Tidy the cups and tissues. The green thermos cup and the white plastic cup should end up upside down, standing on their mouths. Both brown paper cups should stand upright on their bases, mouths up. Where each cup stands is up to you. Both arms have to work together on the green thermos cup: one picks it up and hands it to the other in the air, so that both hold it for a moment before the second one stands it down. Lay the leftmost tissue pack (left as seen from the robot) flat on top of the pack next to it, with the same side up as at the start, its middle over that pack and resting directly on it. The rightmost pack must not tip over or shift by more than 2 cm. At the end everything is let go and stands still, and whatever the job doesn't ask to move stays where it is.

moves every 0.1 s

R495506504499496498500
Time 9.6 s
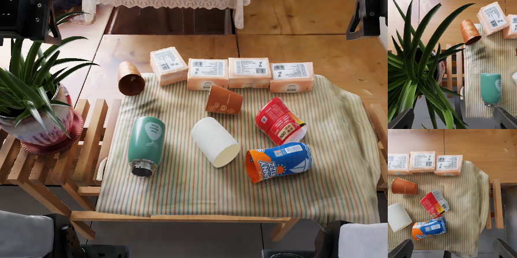C554 R566565334501586551600501497092 L433568339503589545600497498092

R491511508497492496500
R483521512495487493500
R478526517494483491500
R476531519494481489500
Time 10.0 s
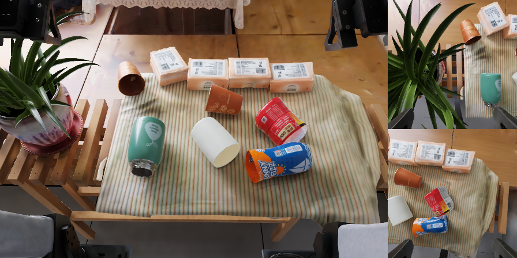C554 R559571336497589546599498511092 L433568339503589545600497498092

R476530520494480488500
R485521516497486490500
R485520516497486490500
R482523516497485489500
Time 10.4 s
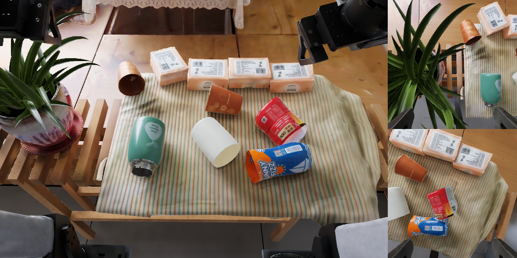C554 R552579340496591540595491529092 L433568339503589545600497498092

R484520513497487491500
R482524514495485490500
R482525515495484489500
R486520513497487490500
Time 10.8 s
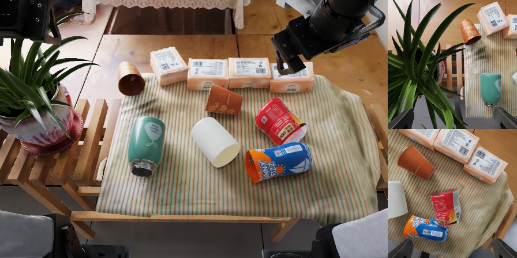C554 R545586343497594535588486545092 L433568339503589545600497498092

R482525513496485490500
R482526513495484489500
R485521512496486491500
R482525512495485490500
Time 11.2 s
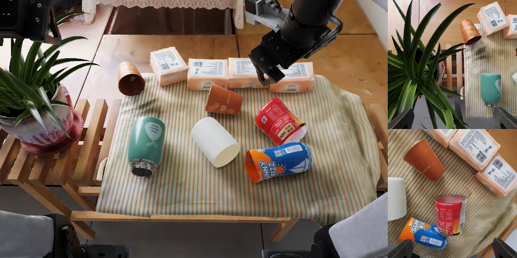C554 R538593347499595530579483558092 L433568339503589545600497498092

R481526513495484490500
R484521511496486491500
R481524512495484490500
R480523514496483490500
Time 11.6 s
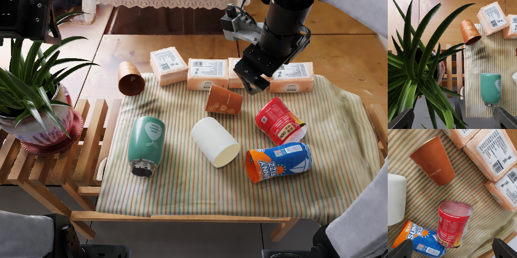C554 R532601349502597524568481571092 L433568339503589545600497498092

R484517513497486491500
R480518515497484491500
R479517517497483490500
R483512515498485492500
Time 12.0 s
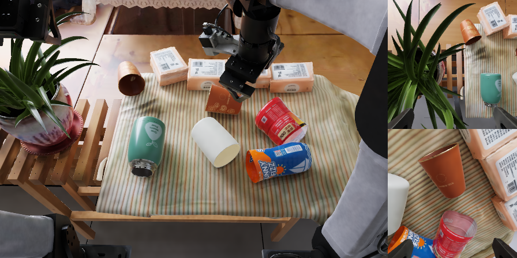C554 R525609353506598519554481582092 L433568339503589545600497498092

R482516514497485491500
R485516512497486491500
R484515514497486491500
R489511509498489493500
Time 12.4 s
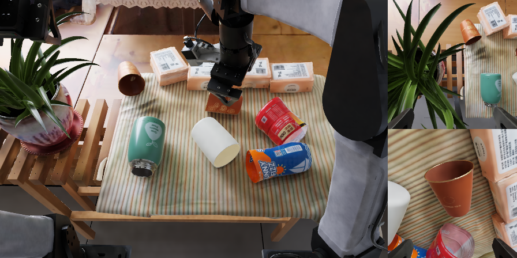C554 R520615356509598516541481589092 L433568339503589545600497498092

R491507508498490494500
R492504508498492494500
R490504509498492494500
R491506505497492494500
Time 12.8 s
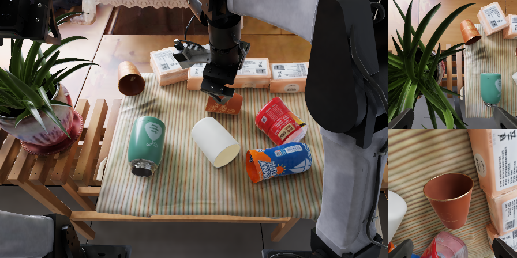C554 R516617359510598517534480592092 L433568339503589545600497498092

R495506501496493494500
R497505501496494494500
R497504501496494494500
R497505499495494493500
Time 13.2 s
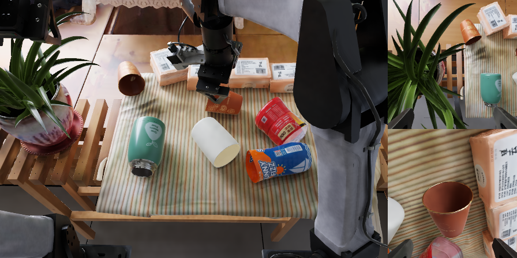C554 R513618362511598518529480594092 L433568339503589545600497498092

R498505497495495493500
R501504495495496494500
R504502494496498494500
R505501494496498495500
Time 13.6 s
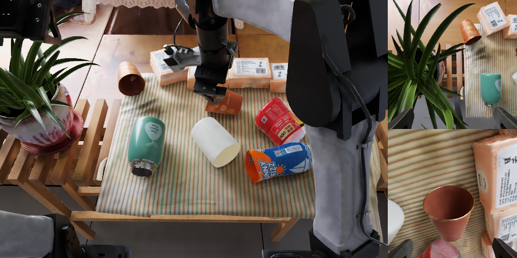C554 R512619362512598517526480594092 L433568339503589545600497498092

R505501494496499495500
R505501494496499495500
R504501495497499496500
R503502495497499497500
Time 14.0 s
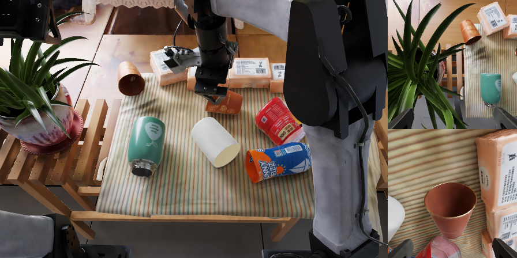C554 R513619361515598515525482595092 L433568339503589545600497498092

R502501497
hold
hold
hold
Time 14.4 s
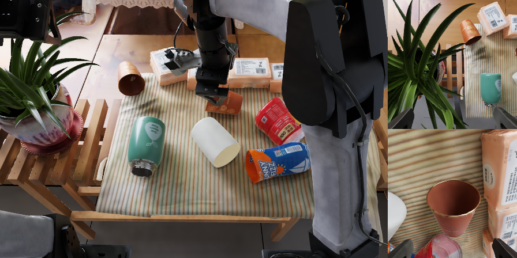C554 R513619360516598514524483596092 L433568339503589545600497498092

hold
R501509503501501500500
R502519506501502500500
R504528506501503500500
R506537506500504500500
R506536505500504501500
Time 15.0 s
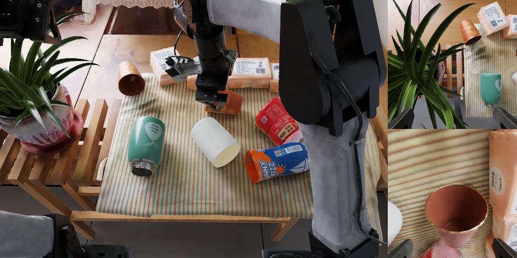C554 R513625360517598512524484596092 L433568339503589545600497498092

R505532507502503501500
R505526509503503502500
R505523509503503502500
R505520508502503502500
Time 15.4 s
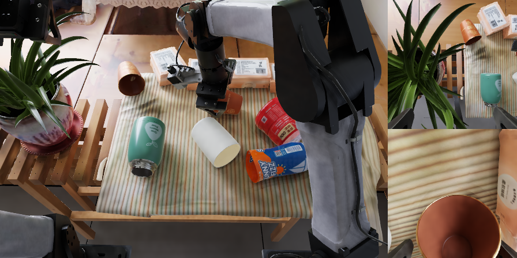C554 R514631362517598513525483595092 L433568339503589545600497498092

R506519506502503501500
R506516504
R506515503
R506512503501502501495
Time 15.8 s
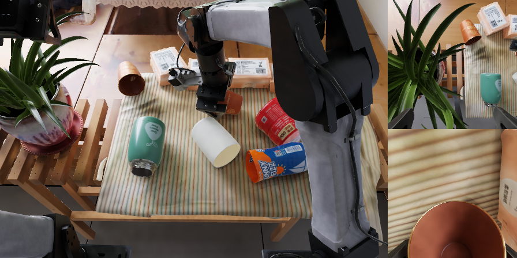C554 R514634362516598514526482595091 L433568339503589545600497498092

R506511503500502501495
R506510502500502501494
R505509502500502500494
R505508501500502501494
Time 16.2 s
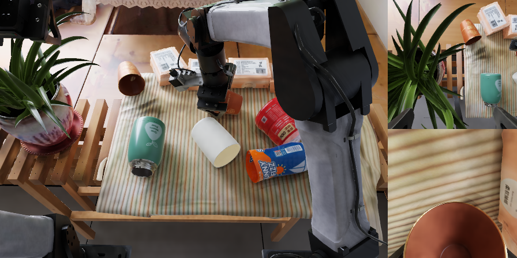C554 R514634363516598514526482595083 L433568339503589545600497498092

R505508501500502501494
R504507501500501501494
R502504500500501500494
R499502501500500501494
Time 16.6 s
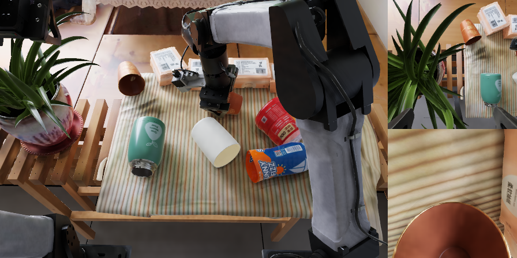C554 R516636363516598514527482595074 L433568339503589545600497498092

R499501500500500500494
R499501499500500500494
R499501498500500500494
R499500498500500500494
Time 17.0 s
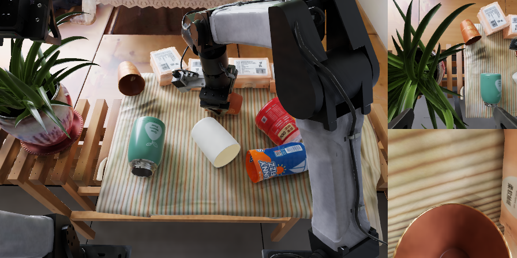C554 R516636363516598514527482595067 L433568339503589545600497498092

R499500499500500500494
R499500499500500500495
R499499499500500500495
R500489498500500500507
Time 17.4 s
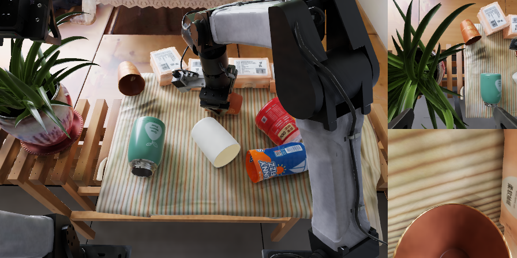C554 R516636363516598514527482594066 L433568339503589545600497498092

R500478497
R503461497502501503500
R505445498503502506500
R510427500508504511500
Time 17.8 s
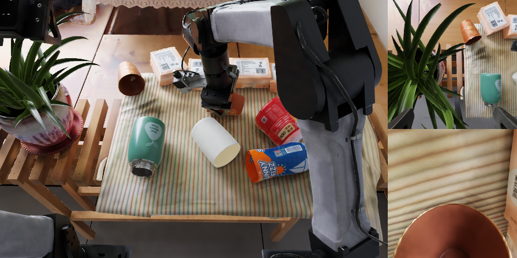C554 R517634361517598512528484595066 L433568339503589545600497498092

R516412503513506517500
R513426502511505515500
R517432498511505517500
R519442493510504518500
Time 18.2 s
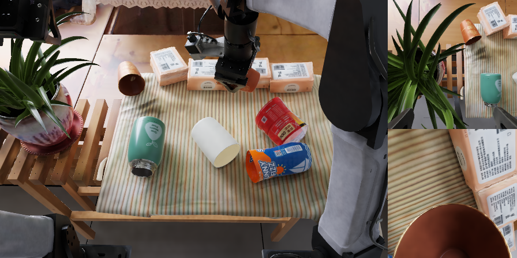C554 R523614364505597523538477590066 L433568339503589545600497498092

R524444491511505521500
R529439494515506524500
R528443497517506525500
R524451500519505526500
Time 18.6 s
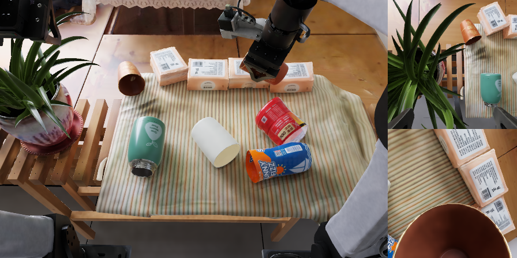C554 R535603360491595531552478583066 L433568339503589545600497498092

R521461502520504526500
R521465503521503526500
R521468506523503525500
R521468508525503525500
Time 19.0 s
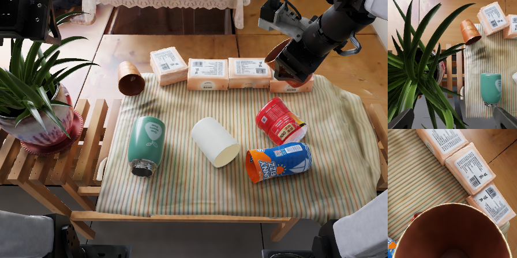C554 R547601358475587542565483574066 L433568339503589545600497498092

R521472509526503525500
R522475510527502524500
R523481511528502523500
R523484511529502522500
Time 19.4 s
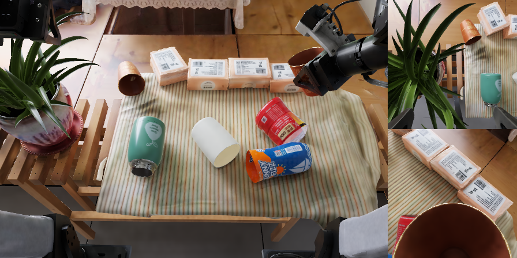C554 R558606357463574556577490563066 L433568339503589545600497498092

R512478512526499516500
R511479513526499514500
R513482514527499514500
R514490511524500514500
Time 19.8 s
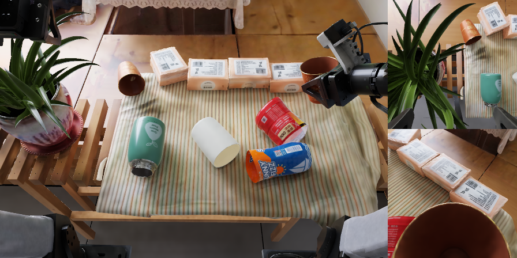C554 R562610357457562566581493559066 L433568339503589545600497498092

R519498509522502514500
R518502510522501514500
R517504508521501514500
R516503508521501512500
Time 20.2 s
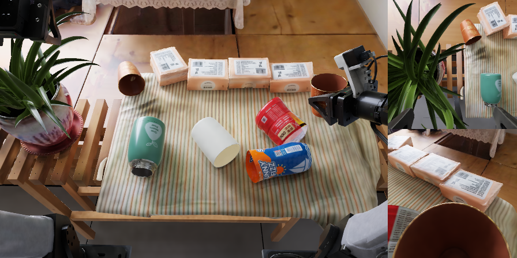C554 R569621356455547575586502551066 L433568339503589545600497498092

R513498509521500509500
R511494509520499507500
R509488509518498504500
R507486508516497502500
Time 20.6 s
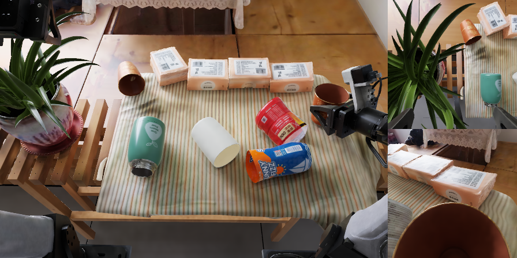C554 R573627356454537581588505547066 L433568339503589545600497498092

R505487507514497501500
R503490505512497501500
R502492503510497501500
R501491503510497500500
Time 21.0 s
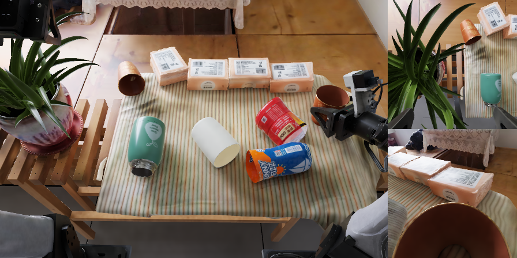C554 R574629357454533583588504547066 L433568339503589545600497498092

R502491503509497500500
R502493502509497501500
R502495501507498501500
R501495501506498501500
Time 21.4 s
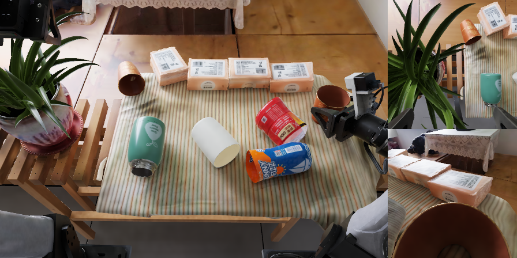C554 R574630358453528584587502549066 L433568339503589545600497498092

R501495501504499501500
R501495500503499501500
R501495500
R501495500
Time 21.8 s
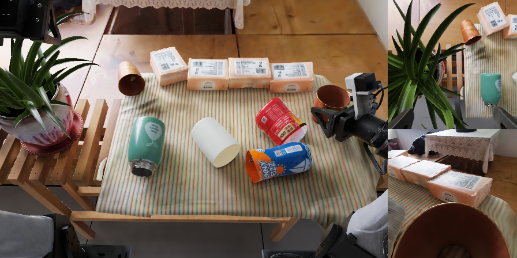C554 R574630358453527584587502549066 L433568339503589545600497498092

R501495500
R501495500
R501495500
R499496500
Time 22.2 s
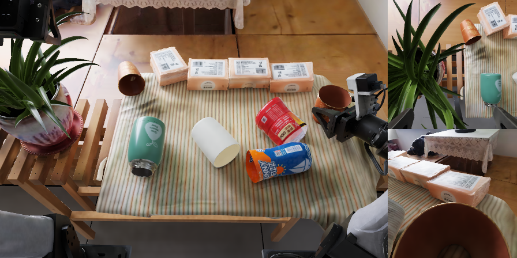C554 R575629358453527584588502548066 L433568339503589545600497498092

R498496501
R499496501
R499497501
R499498501
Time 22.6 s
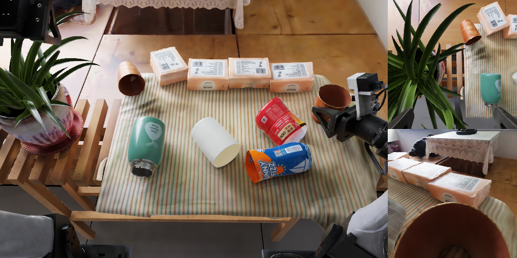C554 R574629358452526584587502549066 L433568339503589545600497498092

hold
hold
R500503501
R500507500
R500507500
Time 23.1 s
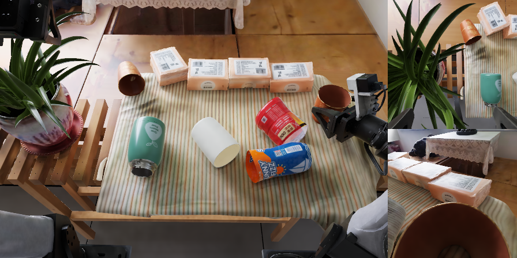C554 R574629358452525584587501550066 L433568339503589545600497498092

R500505500
R500504500499500500526
R500504500499501500526
R500504499499501500516
